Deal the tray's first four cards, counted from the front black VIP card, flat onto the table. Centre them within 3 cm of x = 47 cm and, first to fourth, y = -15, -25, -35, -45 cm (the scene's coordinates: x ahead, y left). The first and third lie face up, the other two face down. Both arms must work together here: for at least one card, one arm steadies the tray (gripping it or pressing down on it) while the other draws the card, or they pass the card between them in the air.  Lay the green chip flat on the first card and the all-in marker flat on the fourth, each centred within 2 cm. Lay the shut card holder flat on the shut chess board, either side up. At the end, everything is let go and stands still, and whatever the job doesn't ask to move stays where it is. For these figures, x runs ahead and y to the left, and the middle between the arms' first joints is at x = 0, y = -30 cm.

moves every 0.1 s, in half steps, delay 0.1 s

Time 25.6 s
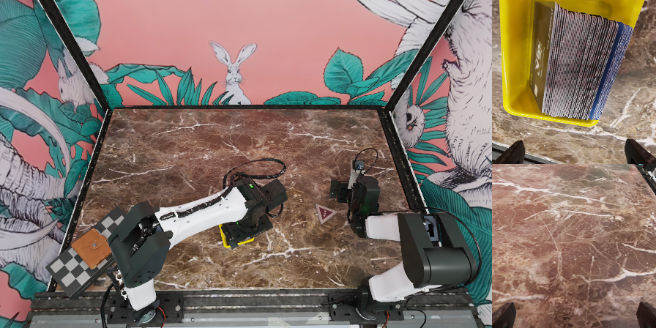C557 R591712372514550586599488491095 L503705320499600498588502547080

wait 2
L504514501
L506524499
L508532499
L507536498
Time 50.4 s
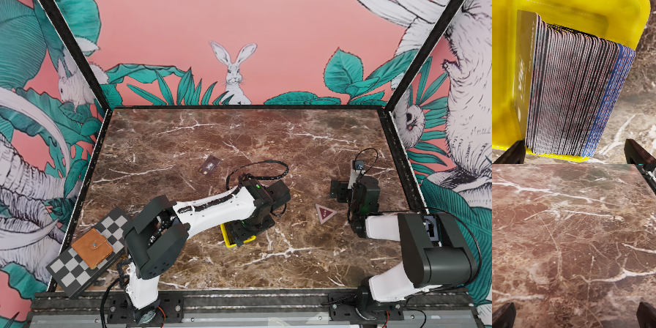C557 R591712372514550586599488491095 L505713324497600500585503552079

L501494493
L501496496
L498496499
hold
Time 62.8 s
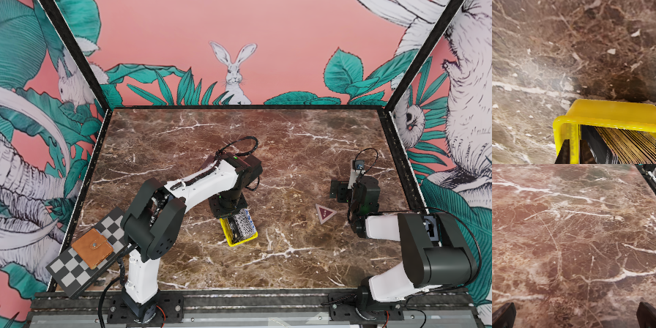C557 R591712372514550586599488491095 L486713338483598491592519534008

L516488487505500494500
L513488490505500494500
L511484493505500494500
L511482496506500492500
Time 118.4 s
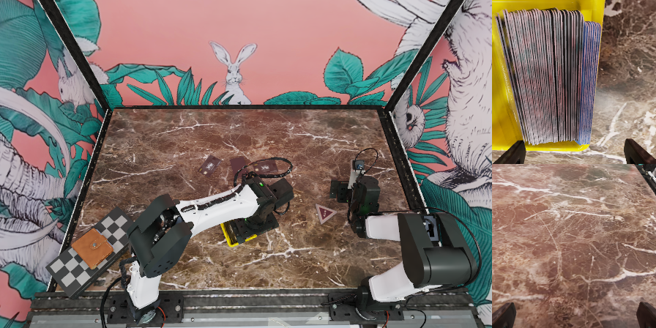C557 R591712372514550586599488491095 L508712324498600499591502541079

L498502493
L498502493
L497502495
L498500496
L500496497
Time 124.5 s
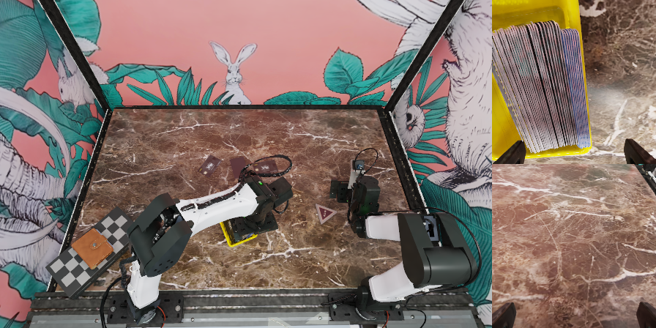C557 R591712372514550586599488491095 L507712325498600498596503528079

L461452520500494503500
L450452537500492503500
L442458543501492506500
L439468541499494507477
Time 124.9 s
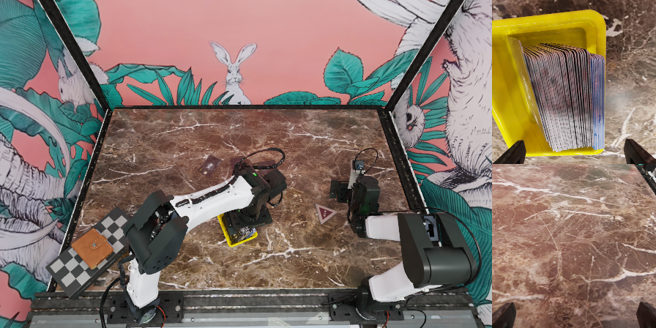C557 R591712372514550586599488491095 L502709329495600496595506532079

L439474538500496510477
L437482540500498510488
L440486539500498513500
L455490528500500510500
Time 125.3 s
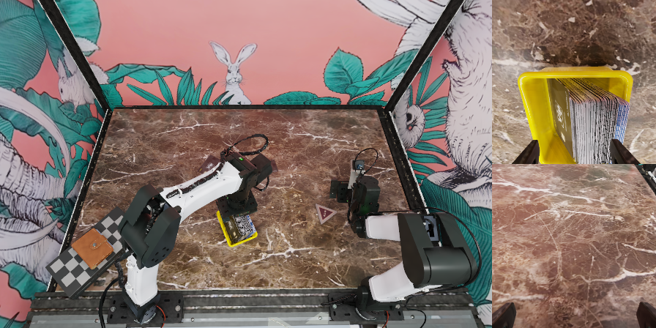C557 R591712372514550586599488491095 L494706336493600494593509536056

L461500523500500510500
L466508516498500512500
L466512516498500512500
L469510516500498510500
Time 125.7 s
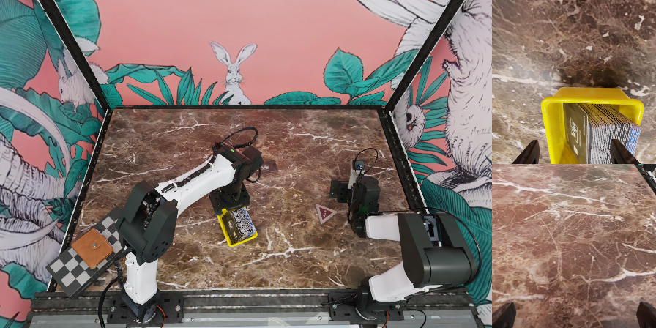C557 R591712372514550586599488491095 L488706340490599493592511537056

L476504511501500508500
L485506506502500507500
L490512502501500506500
L492518501
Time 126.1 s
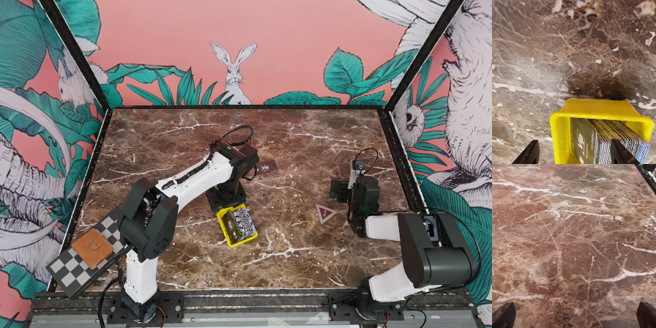C557 R591712372514550586599488491095 L486707342489599493592513538056

L492524501
L491526498
L490522497
L490518497
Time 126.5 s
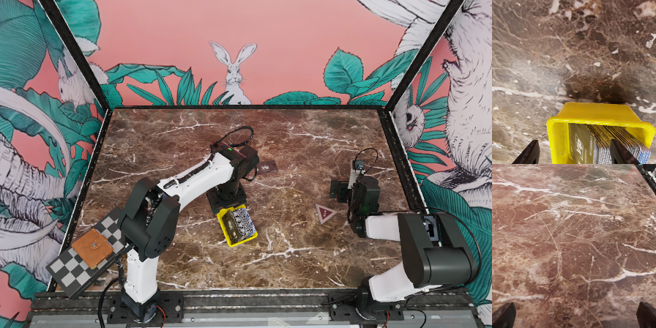C557 R591712372514550586599488491095 L486709342489599493592513538056

L491514498
L490512497
L490512497499500507500
L488512496499500507500
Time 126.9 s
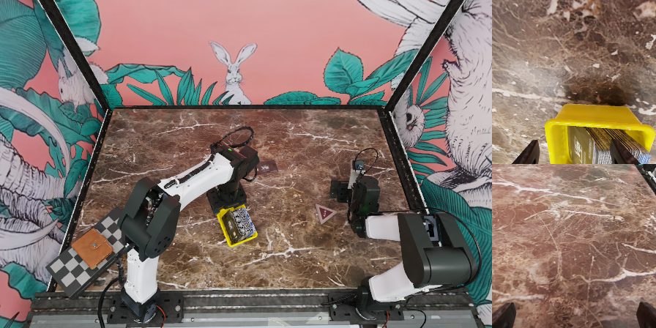C557 R591712372514550586599488491095 L486710343489599493592513538056

L490510497
L493506497
hold
hold
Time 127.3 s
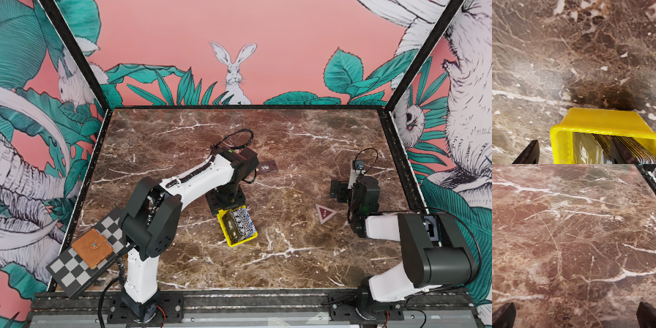C557 R591712372514550586599488491095 L485711342486599493591515537056

hold
hold
L501500498500500500460
L501500498500500500460
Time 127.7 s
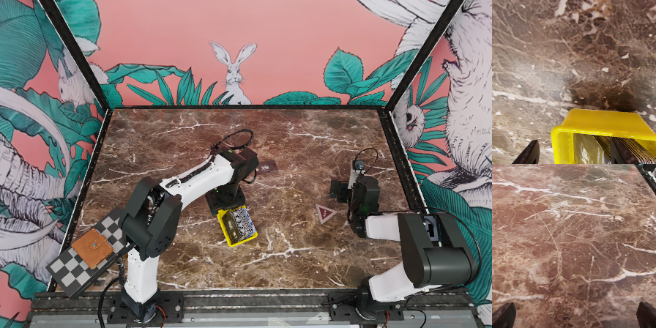C557 R591712372514550586599488491095 L485711342486599493591516537047

L501500498500500500476
hold
hold
hold
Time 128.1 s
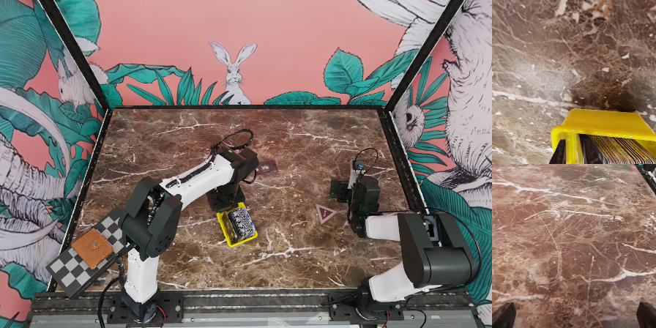C557 R591712372514550586599488491095 L485711342486599493591516537014

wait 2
L504496488
L508494481
L509494476
L510490478503500497494
L511488480504500495494
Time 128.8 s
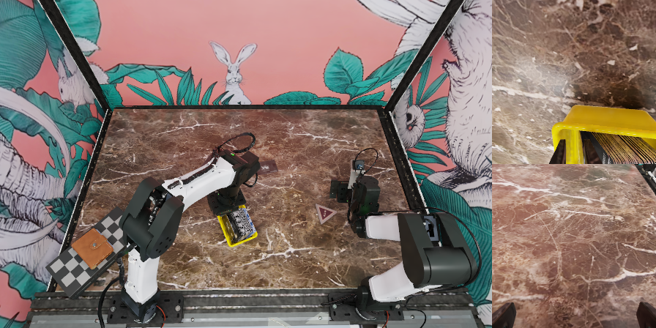C557 R591712372514550586599488491095 L485713339484598492591518537013

L510484485505498494500
L513482487505498494500
L514484488505498494500
L513486487505500494500
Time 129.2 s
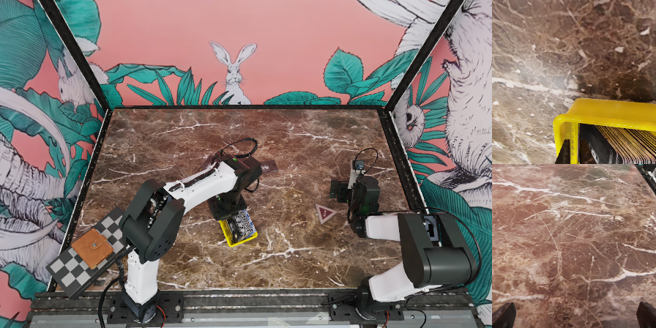C557 R591712372514550586599488491095 L485714337483598491591519537008

L510486490505500494500
L508482496503500493500
L509478502505498491500
L509478502503500493500
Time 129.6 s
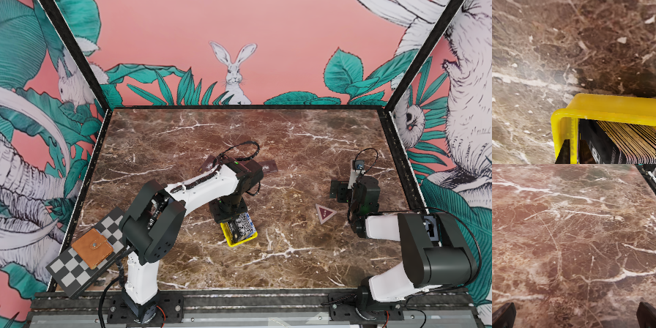C557 R591712372514550586599488491095 L486714335483598491591519537008

L509478502503500493500
L507480501503500493500
L507482501503500493500
L506488499
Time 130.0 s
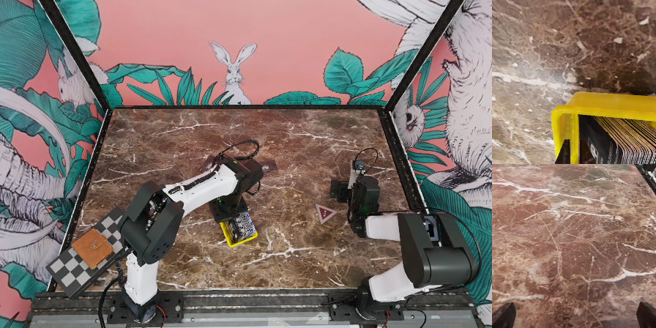C557 R591712372514550586599488491095 L486713335484599493591517537008

L504496498
hold
hold
hold
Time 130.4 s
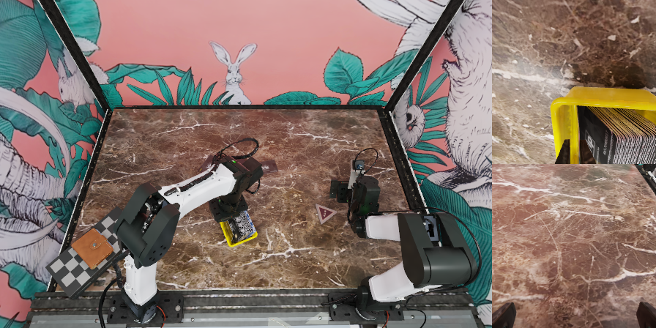C557 R591712372514550586599488491095 L487711335486599493591515538008

hold
L500502500499500502492
L500502500499500502492
hold
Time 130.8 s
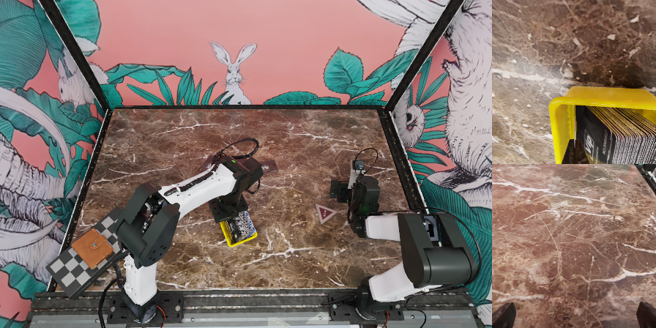C557 R591712372514550586599488491095 L487711335487599493591515538000

L500500500
L500494500
L500488500
L500446500
L500406500
L498416499
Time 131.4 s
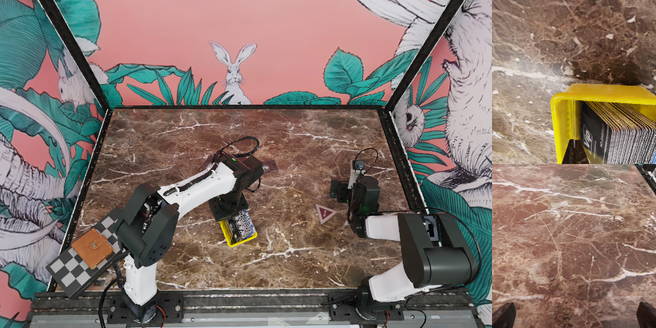C557 R591712372514550586599488491095 L488706337487599494592514538000

L492446491
L484478482496500505500
L487488487
L493488492
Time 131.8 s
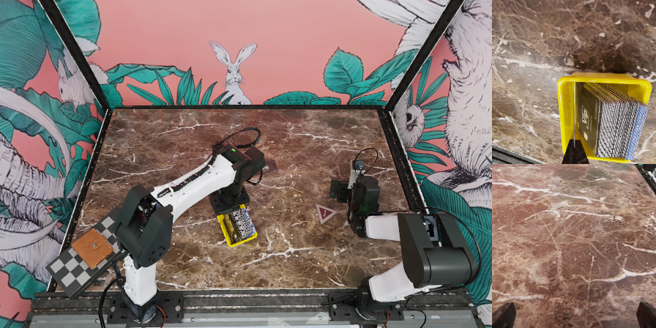C557 R591712372514550586599488491095 L488701336486599493591515538000

L494488495
L495490496
L497494497
hold
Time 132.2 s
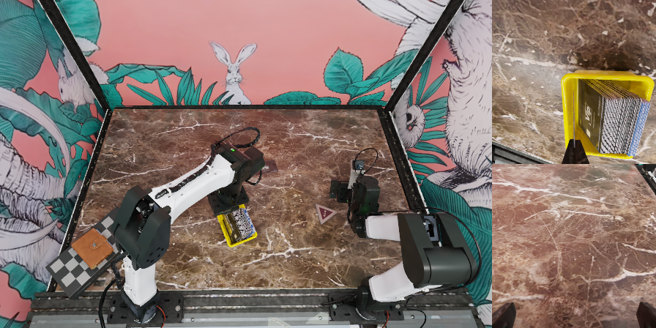C557 R591712372514550586599488491095 L487699336487599493591515538000

hold
hold
hold
R473490489503494503460 L494488521503492497500
R447482480507488503460 L489474540505484491500
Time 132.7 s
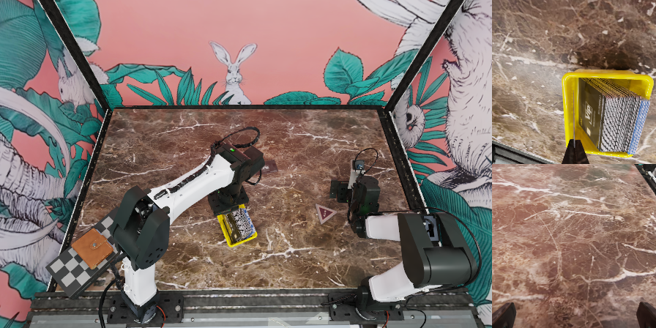C557 R591712372513550586599488491086 L487699335487599493591515538000

R423476469511484506460 L486466558507478488500
R418474465515484507480 L487462574508474483500
R424474467517488508490 L489468574508476483500
R427474470517488508500 L492476571507476482500
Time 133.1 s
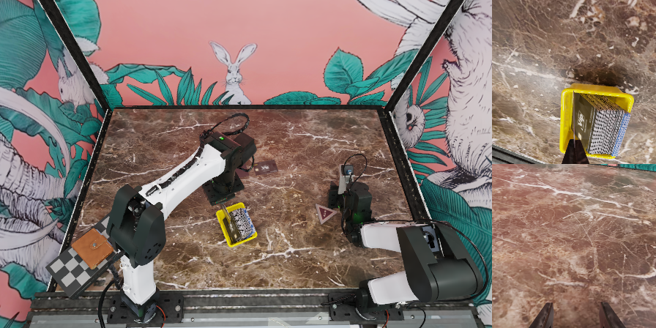C557 R577710366501547588599490504037 L484692345494600498587506549000

R429470471518490509500 L497494549502484488500
R429468471520490511500 L502508530498492493500
R427468470520490511500 L509514515495498496500
R429470471518492512500 L511514512
